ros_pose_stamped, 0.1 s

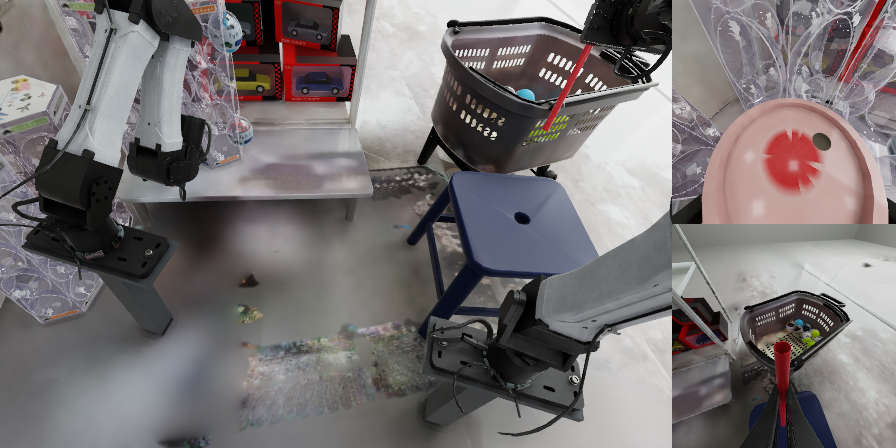R 426 -335 479, 89 3 -46, 3 -100 0, 9. L 308 418 94, 56 68 -47, 77 -63 0, 94. Camera -229 -88 690, 61 10 -78, 27 -96 9
right_pose: {position: {x: 0.4263, y: -0.3355, z: 0.4787}, orientation: {x: -0.854, y: -0.014, z: -0.520, w: 0.008}}
right_gripper: {position: 0.0088}
left_pose: {position: {x: 0.3080, y: 0.4183, z: 0.0944}, orientation: {x: -0.773, y: -0.368, z: -0.467, w: 0.220}}
left_gripper: {position: 0.0942}

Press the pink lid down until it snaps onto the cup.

right_pose: {position: {x: 0.4263, y: -0.3354, z: 0.4790}, orientation: {x: -0.854, y: -0.014, z: -0.521, w: 0.008}}
right_gripper: {position: 0.0000}
left_pose: {position: {x: 0.3122, y: 0.4214, z: 0.0945}, orientation: {x: -0.774, y: -0.367, z: -0.468, w: 0.220}}
left_gripper: {position: 0.0946}
